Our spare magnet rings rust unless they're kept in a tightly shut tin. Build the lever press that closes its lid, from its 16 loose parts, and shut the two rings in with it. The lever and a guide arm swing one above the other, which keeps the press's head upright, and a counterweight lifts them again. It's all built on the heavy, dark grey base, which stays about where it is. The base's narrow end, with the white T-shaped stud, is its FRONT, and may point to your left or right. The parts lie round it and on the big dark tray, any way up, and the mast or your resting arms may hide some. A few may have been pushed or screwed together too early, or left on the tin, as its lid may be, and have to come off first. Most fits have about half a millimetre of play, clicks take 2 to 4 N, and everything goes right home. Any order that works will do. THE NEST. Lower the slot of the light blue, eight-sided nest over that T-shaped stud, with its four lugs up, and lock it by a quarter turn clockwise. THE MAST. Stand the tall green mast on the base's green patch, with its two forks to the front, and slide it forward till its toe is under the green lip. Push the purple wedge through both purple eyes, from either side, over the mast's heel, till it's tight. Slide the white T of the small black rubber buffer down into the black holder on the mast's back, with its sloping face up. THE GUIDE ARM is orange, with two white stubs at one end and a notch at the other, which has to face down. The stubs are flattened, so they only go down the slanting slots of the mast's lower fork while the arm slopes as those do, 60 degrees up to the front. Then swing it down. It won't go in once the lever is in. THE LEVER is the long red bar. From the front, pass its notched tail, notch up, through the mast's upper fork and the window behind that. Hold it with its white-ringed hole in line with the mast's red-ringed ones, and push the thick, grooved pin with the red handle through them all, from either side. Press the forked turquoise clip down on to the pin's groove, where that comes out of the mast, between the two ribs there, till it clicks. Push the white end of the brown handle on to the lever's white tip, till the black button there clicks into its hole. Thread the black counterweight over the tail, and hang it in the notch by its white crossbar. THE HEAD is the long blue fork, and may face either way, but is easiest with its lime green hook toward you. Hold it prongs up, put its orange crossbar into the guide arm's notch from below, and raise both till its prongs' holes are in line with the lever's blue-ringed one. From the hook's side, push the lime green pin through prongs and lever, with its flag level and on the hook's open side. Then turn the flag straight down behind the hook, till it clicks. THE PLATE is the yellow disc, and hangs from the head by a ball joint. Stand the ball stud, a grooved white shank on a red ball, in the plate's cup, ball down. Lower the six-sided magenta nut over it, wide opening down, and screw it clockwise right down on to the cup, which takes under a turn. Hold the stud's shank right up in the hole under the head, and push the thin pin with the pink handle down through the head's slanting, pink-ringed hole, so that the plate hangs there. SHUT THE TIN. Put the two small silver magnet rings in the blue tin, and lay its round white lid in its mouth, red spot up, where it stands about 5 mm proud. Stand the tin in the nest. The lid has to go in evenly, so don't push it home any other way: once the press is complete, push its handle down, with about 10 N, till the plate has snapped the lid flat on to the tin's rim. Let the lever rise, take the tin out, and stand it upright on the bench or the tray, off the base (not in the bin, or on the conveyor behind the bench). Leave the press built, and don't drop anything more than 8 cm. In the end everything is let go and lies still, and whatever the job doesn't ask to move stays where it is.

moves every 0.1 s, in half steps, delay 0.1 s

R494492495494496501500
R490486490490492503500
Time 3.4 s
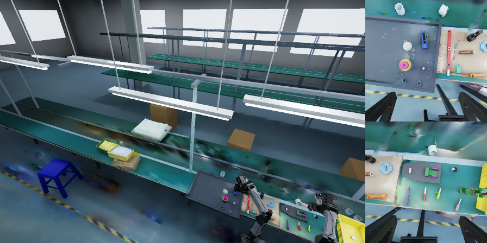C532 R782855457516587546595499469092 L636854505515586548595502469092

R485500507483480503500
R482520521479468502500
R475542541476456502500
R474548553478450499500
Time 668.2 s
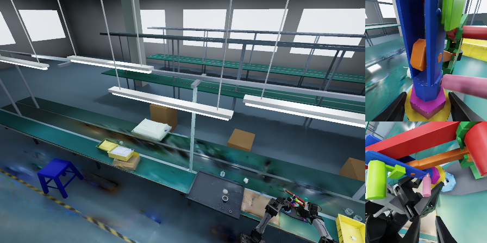C532 R765888477494566575564560452023 L772902498598513517517503401060

L497512500
L499512502
L499512502
L497512500
L497510500
L498510499
L498510499
L498510499
L498510499
L498510499
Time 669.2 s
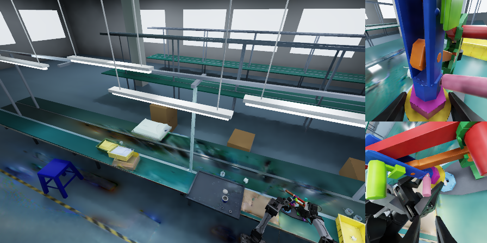C532 R765889477493566575564560452023 L772902498598513517517504402060

L500510500
L500508500
L500508500
L500508500
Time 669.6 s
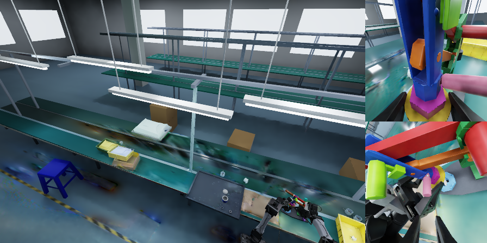C532 R765889477493566575564560452023 L772902498598512517517504402060

L500508500
L500508500
L500508500
L498510499
L498512499
L497514500
L497514500
L496516499
L496518499496500505490
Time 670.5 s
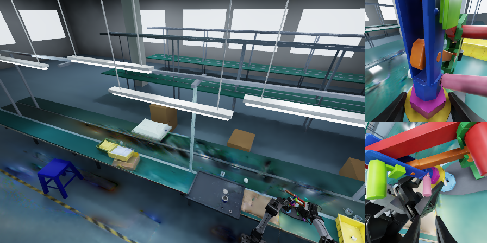C532 R765889477493566575564560452023 L772902498598511518517505402060

L496518499495500506490
L496518499495500506490
L496518499495500506490
L496518499495500506490
L496518499495500506490
L496518499495500506490
L496518499495500506490
L496518499495500506490
L496516499495500506490
L496516499494500505490
L496516499494500505490
L496516499494500505490
L497514500495500504490
L498514499495500504490
L498514499495500504490
L498514499495500504490
L498512499
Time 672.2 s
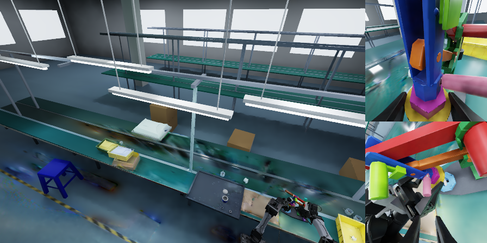C532 R765889477493566575564560452023 L771902498598512518517505402060

L498510499
L498510499
L500508497
L501506498
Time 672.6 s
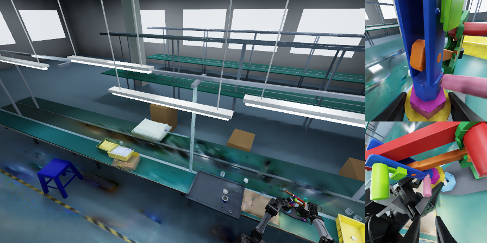C532 R765889477493566575564560452023 L771903498598513518518505402060

L500506500
L500506500
L501506498
L500504500
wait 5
L500502500500500500518
L500502500500500500518
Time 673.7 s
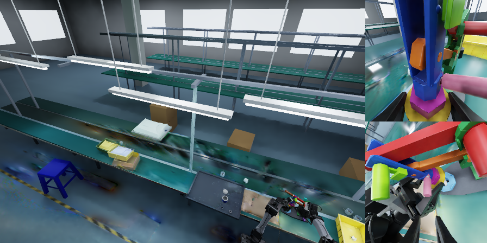C532 R765888477493566575564560452023 L771903498597513518518504402062

L500502500500500500513
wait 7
L497500500
L494500501
L490500500
L487498498
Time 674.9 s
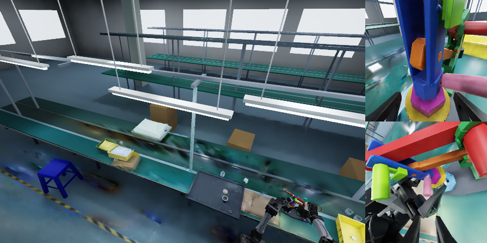C532 R765888477493566575564560452023 L771904498597513518518504402077

L482494494
L480486493
L472476491505504496500
L467464491508504493500
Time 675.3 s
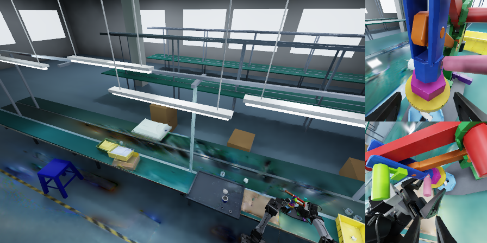C532 R765888477493566575564560452023 L768908498597517519519501402077

L460454488509504492500
L456442485510506490500
L448442496510502493500
L438452509508498499500
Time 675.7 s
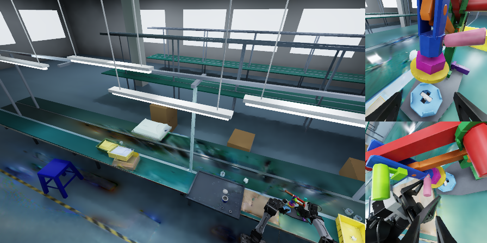C532 R765888477493566575564560452023 L760910497596521520521499402077

R510492493504500495500 L433462527508492503500
R522486487507500488500 L429474535506490509500
R531480481510498483500 L430486538505488514500
R522478484511498486500 L453490520503494512500
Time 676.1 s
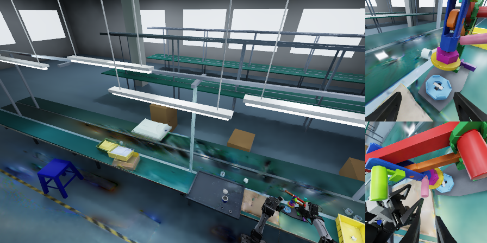C532 R767888476495566575565559452023 L749907504593522528529499404077

R527494487510496480500 L455492521502494514471
R533512489509494474500 L449494529503492517471
R544524488508496469500 L435494544503486520484
R532512494509496474500 L451486533504490515500
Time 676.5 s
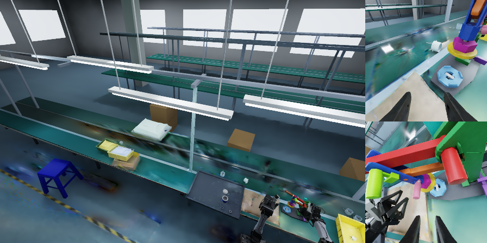C532 R772890474501564577570555454023 L740910509589530534536499407049

R532506494511494471522 L452484534503488517500
R538510493512494467522 L449482542504486518500
R545522486510496463512 L437478558505482521500
R532510491509496472500 L453470550508486516500
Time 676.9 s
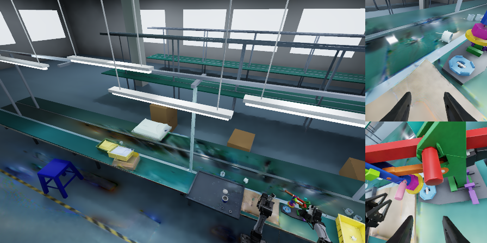C532 R777895471507562578577547456044 L731913514583539539544498410048

R532508491509496467500 L453468547507486518500
R537510487510496463500 L448470544505486521500
R541522478507496460500 L436468552503482522500
R543530475504498458500 L425468554502480524500
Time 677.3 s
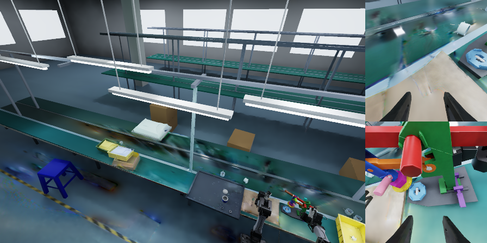C532 R781901468513559579583537459044 L722914521575548546552500415048

R543530475503496455500 L422470549500480527500
R542526476503496455500 L426472540500484527500
R543526479502498457500 L422472535497484528500
R540526482500498460500 L417470531496484529500
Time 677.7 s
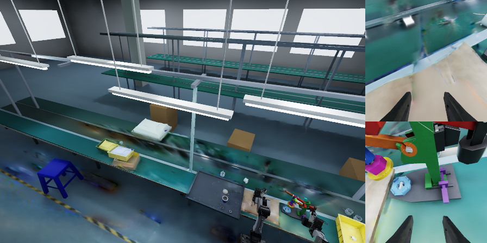C532 R786910463521558579589523460044 L710915529563558552562503421048

R538526486498500466500 L424470526495486526500
R534526491496500472500 L419468519494486528500
R532520497496502475500 L415468514491486528500
R528514499498502479500 L420466511493488527500
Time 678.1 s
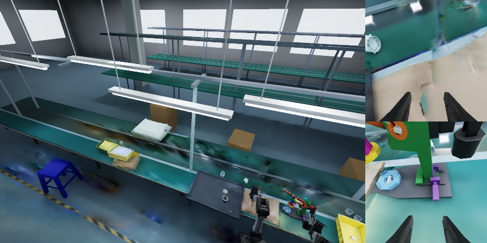C532 R789916460526556578592511462044 L697916533550568553569506428048

R526512502497504483500 L416464505490488527500
R523510502498504486500 L412466497486488529500
R520510503498504489500 L419464495487490528500
R518510503500504490500 L415466487484490528500
